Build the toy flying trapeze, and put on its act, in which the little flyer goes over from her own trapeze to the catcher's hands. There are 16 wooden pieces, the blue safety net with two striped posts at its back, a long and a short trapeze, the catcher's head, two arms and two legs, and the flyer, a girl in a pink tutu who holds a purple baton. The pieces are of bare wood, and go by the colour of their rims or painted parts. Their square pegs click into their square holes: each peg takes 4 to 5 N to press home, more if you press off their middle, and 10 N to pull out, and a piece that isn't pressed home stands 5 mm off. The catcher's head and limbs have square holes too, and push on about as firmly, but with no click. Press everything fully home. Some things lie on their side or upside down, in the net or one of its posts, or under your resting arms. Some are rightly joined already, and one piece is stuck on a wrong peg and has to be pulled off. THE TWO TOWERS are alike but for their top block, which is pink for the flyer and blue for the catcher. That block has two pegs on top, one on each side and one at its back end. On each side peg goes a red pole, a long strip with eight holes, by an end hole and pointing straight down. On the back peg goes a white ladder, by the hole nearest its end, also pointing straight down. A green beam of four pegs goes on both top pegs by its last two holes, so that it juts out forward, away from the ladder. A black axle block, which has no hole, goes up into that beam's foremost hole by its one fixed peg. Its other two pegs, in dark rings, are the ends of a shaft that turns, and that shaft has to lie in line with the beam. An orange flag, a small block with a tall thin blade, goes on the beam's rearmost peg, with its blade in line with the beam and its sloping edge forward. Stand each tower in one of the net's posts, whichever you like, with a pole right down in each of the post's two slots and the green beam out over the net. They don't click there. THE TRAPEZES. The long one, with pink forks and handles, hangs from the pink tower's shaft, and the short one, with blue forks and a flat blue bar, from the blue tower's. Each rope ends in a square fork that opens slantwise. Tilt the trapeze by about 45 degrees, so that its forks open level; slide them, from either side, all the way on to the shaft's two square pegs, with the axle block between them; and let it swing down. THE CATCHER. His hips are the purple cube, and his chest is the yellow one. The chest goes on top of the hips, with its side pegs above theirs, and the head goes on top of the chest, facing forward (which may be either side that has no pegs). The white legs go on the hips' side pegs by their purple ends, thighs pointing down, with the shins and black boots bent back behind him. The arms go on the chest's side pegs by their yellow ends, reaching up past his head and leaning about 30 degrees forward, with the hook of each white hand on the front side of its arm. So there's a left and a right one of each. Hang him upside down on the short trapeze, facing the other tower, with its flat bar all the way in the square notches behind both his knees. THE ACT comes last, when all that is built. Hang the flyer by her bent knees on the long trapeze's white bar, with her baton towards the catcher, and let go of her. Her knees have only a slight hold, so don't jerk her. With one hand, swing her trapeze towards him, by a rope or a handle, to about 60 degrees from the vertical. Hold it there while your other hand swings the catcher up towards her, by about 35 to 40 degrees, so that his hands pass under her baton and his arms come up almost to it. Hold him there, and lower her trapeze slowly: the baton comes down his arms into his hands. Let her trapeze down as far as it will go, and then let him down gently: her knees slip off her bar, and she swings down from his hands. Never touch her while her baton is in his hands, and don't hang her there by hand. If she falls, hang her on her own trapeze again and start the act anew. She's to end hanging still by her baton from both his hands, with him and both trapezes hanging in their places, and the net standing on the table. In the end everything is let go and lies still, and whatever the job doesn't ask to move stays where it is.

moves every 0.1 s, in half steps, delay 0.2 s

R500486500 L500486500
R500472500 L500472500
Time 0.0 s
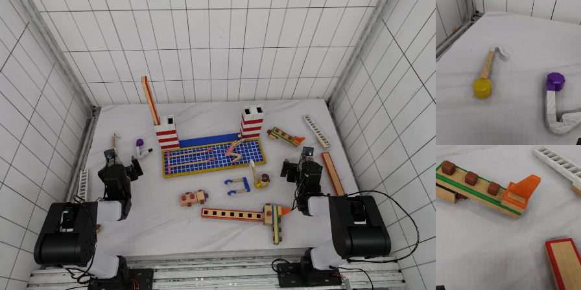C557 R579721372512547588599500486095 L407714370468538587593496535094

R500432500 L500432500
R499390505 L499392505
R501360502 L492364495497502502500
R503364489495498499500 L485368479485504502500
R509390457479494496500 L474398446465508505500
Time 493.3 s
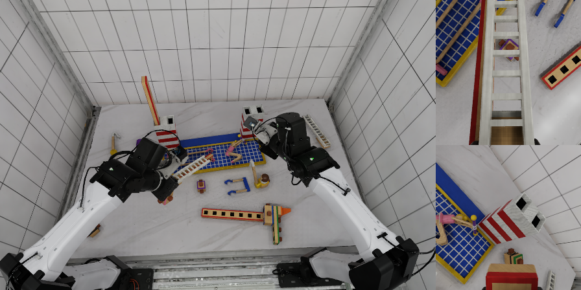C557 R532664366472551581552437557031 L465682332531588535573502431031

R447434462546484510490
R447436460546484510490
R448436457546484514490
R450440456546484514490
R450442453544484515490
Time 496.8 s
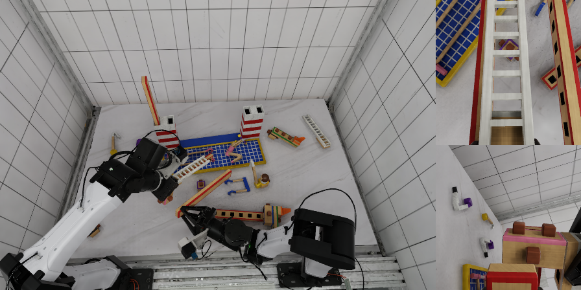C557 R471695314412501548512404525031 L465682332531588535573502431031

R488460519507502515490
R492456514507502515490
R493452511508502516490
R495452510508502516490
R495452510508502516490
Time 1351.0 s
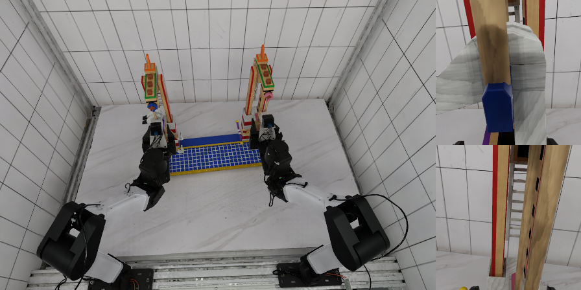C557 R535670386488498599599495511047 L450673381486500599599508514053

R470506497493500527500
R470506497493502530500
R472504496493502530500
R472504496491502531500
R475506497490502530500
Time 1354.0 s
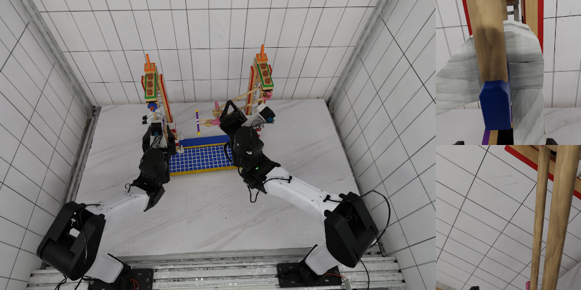C557 R512650383489495599549586509047 L450674381486500599599509514053

R489516497493498497500
R489518497493498497500
R488518496494498494500
R489518497494498494500
R489518497494498494500
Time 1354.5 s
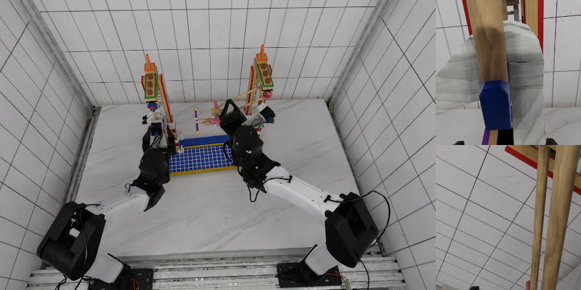C557 R512649383489496599547588509047 L450674381486500599599509514053

R489518497494498494500
R488518496494498494500
R489518497495498491500
R489516497495498491500
R489516497495498491500
R488516496495498491500
R488516496495498491500
R489518497495498491500
R489518497495498491500
R489518497495498491500
R489520497495498489500
R489520497495500489500
R491522496497500488500
R492522498497500488500
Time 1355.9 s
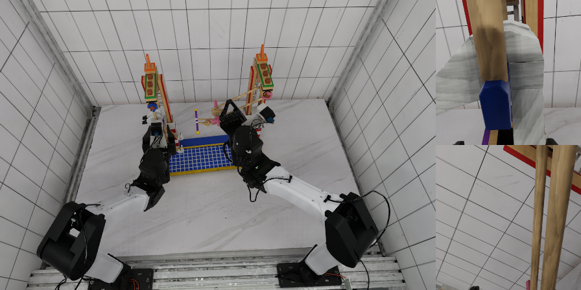C557 R512650383489496599548588509047 L450674381486500599599509514053

R493520497497498488500
R495520499495498489500
R495520499496498490500
R495520499496498490500
R495520499496498490500
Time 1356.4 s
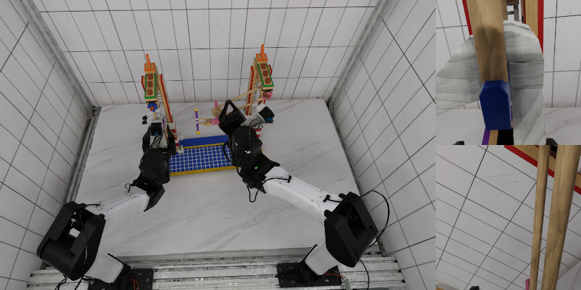C557 R511650383489496599549586508047 L450674381486500599599509514053

R495520499496498490500
R495520499496498490500
R493520497496498490500
R495520499498498492500
R495520499496498493500
R495520499496498493500
R495520499496498493500
R495520499496498493500
R495520499496498493500
R495520499496498493500
R493520497496498493500
R495518499496498493500
R495514499
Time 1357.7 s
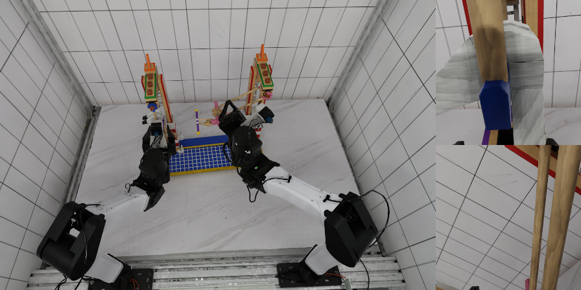C557 R511651383489497599551586508047 L450674381486500599599509514053

R496508498
R496506498
R496506498
R496506498
R496506498
R496506498
R497504499
hold
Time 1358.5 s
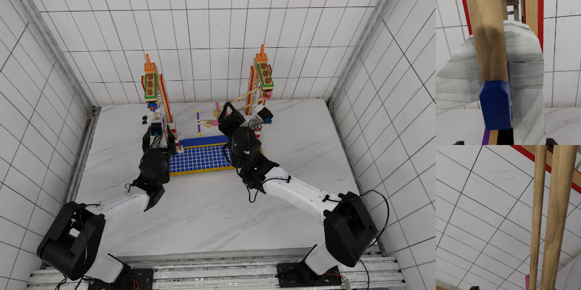C557 R511653383488499599553585507047 L450674381486500599599509514053

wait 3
R500500500
R500498500501500502500
hold
R500496500500500504500
R498494501
R497494499500500507500
R497492499500500507500
R498490501501500509500
R501490502501502509500
R501488502501502509500
R501488502501502506500
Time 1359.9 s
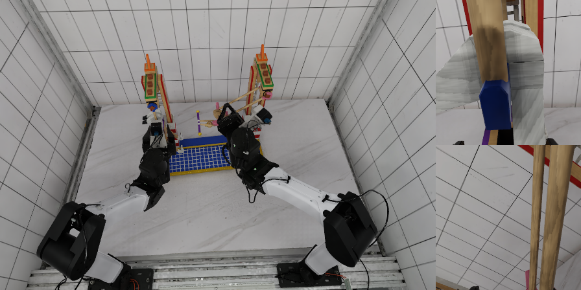C557 R510653383488499599552585507047 L450674381486500599599509514053

R503488501501502506500
R503486501501502506500
R503486501501502506500
R503486501501502506500
R503484501501502506500
R503484501502502508500
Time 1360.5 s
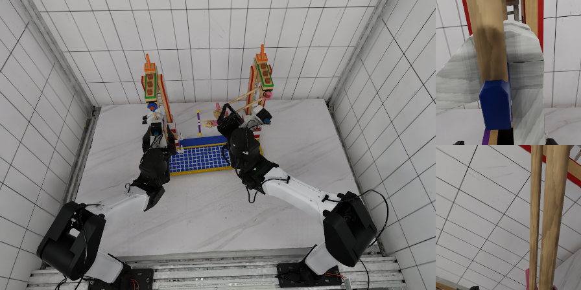C557 R510654383488500599552585506047 L450674381486500599599509514053

R503484501503502505500
R503482501503502505500
R503482501503502505500
R503482501503502505500
R503482501503502505500
R503482501503502505500 L503500501501500497500
R503482501503502505500 L505500501
R503482501503502505500 L510500501502500492500
R503484501503502505500 L515500502503500489500
R504490502 L519498505503500482500
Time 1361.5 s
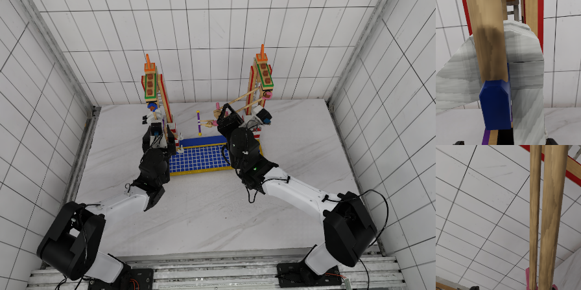C557 R510653383487500599551586507047 L450674381486500599599508514053

R504494502 L524494504504500479500
R504494502 L529486506505500474500
R504494502 L532482506507500470500
R504494502 L535480507506500468500
R503494501 L535484507506500468500
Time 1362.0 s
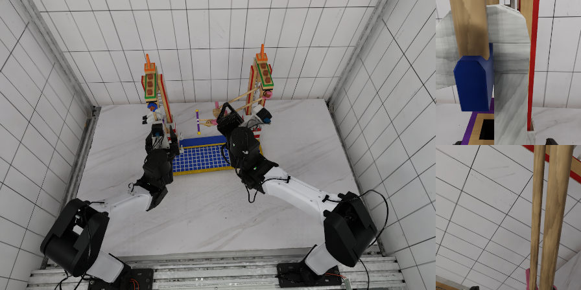C557 R510652383487499599550586507047 L454675381487500599599498513053

R504496502 L532482506505500466500
R504496502 L532482506505500466500
R503496501 L532482506505500466500
R503496501 L535482507504500467500
R504496502 L535484507504500467500
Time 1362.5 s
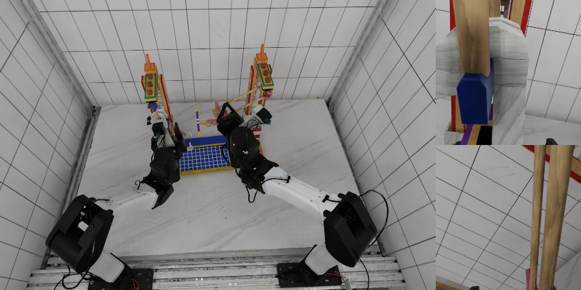C557 R510652383487499599550586507047 L460673382487499599596477513053

R503496501 L536482506504500467500
R503496501 L535482507504500467500
R504496502 L535480504502500468500
R504496502 L534478505503500470500
R504496502 L535478504503502470500
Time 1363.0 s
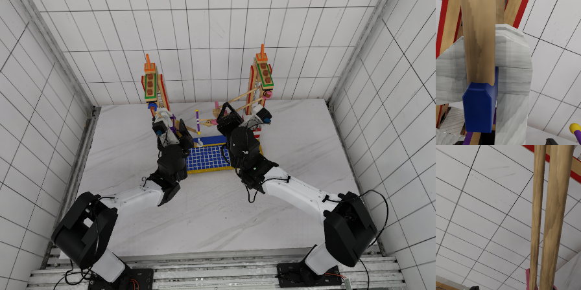C557 R510652383487499599550586507047 L465670383486499599591460513053

R503496501 L534478505503502470500
R503496501 L531478505504502472500
R503496501 L528478504503502475500
R504496502 L525480503504502479500
R504496502 L523482503501502483500
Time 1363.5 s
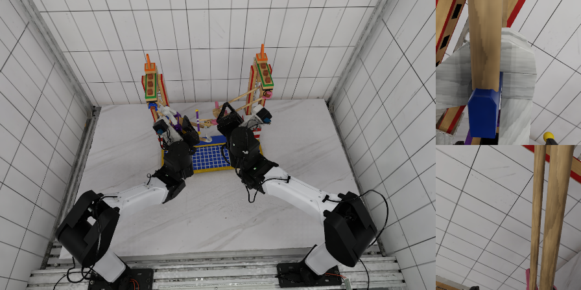C557 R510652383487499599550586507047 L468668383485500599584447512053

R503496501 L523482503503502486500
R503496501 L520484502501502490500
R503496501 L517486501503502493500
R503496501 L517486501
R503496501 L515486502
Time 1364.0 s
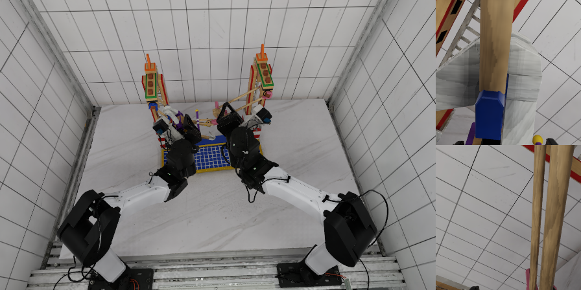C557 R510652383487499599550586507047 L469667383485500599580441512053

R503496501 L517486501
R503496501 L517486501
R503496501 L517486501
R503496501 L517486501
R503496501 L517486501
L514486501
L510490501
L504494500
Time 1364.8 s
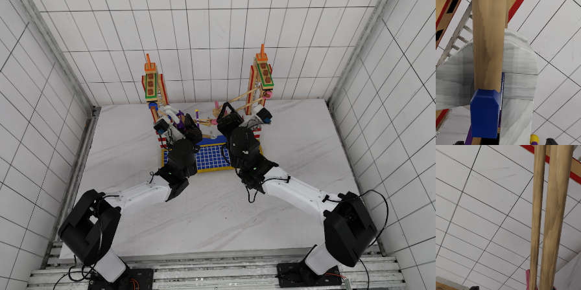C557 R510652383488499599550586507047 L471666383485499599579440511053

L503494501
L503496501
L503496501
L503496501
L503496501
L503496501
L503496501
L500496500
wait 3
R500500500
R500502500501500497500
R503504501501500495500
R503506501502500492500
R503512501500500488500
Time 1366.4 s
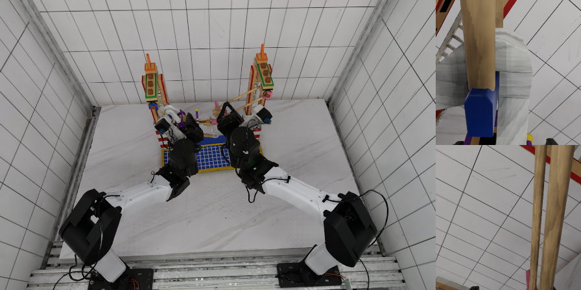C557 R510651383488498599550586508047 L471666384486499599579440511053

R504518500501500486500
R505524501500500484500
R507530500499500479500
R510538501498500478500
R510540501499500475500
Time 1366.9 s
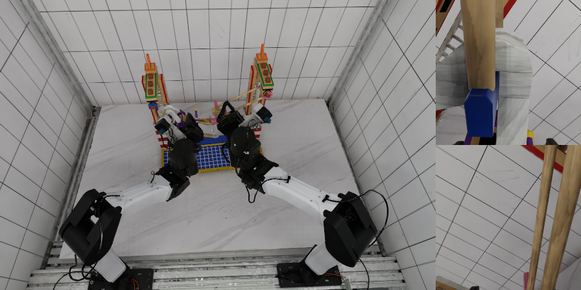C557 R510651383488497599554584509047 L471666384486499599579440511053

R510538501500500477500
R507536500500498477500
R507534500500498477500
R507536500500498477500
R506536499500498477500
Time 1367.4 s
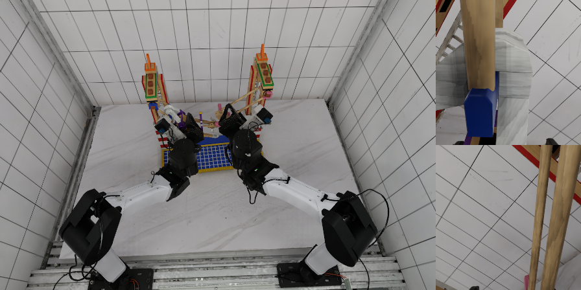C557 R513655383490497599564576509047 L471666384486499599579440511053

R506536499500496477500
R506536499497496476500
R506534499497496476500
R506534499497496476500
R508534498500496477500
